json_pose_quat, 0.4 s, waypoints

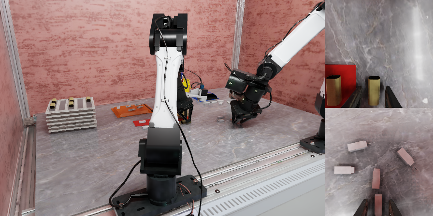R 256 -157 17, 49 -11 -87, -23 -97 0, 31. L 362 16 22, -5 -33 -94, -99 15 0, 34. Camera -370 485 360, 85 -42 -32, -44 -90 0
{"right": {"position": [0.256, -0.157, 0.017], "rotation": [0.028, 0.959, -0.113, 0.257], "gripper": 0.031}, "left": {"position": [0.362, 0.016, 0.022], "rotation": [0.130, 0.642, -0.747, 0.111], "gripper": 0.034}}

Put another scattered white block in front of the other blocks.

{"left": {"position": [0.378, 0.026, 0.063], "rotation": [0.133, 0.674, -0.715, 0.129], "gripper": 0.036}}
